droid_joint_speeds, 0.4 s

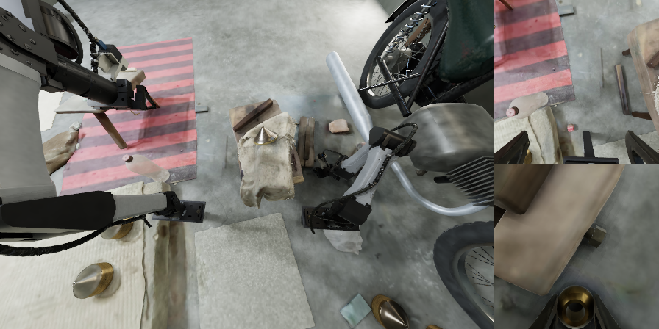R joints -30 160 54 36 -23 -47, 319 -421 14, 46 18 -87, 36 -93 -1, 35. L joints 13 77 99 -84 5 11, 272 360 583, 47 2 -88, 2 -100 -1, 93. Camera -39 5 884, 40 4 -92, 5 -100 -3

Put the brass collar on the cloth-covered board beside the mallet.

[-0.01, -0.18, -0.17, 0.05, 0.02, 0.00, 1.00, 0.00, 0.00, 0.00, 0.00, 0.00, 0.00, 0.00]
